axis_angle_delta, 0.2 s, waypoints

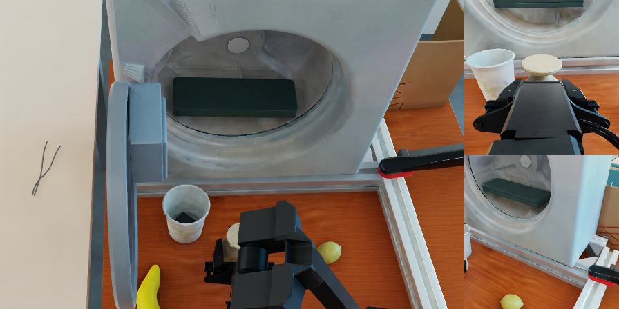R 183 147 58, 98 -2 -20, -2 -100 -1, 49. Camera -207 247 842, 58 -10 -81, -6 -99 9

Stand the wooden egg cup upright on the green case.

position: 0.0 -0.1 0.1; rotation: -0.39 0.63 -0.67 0.6; gripper: 3.6
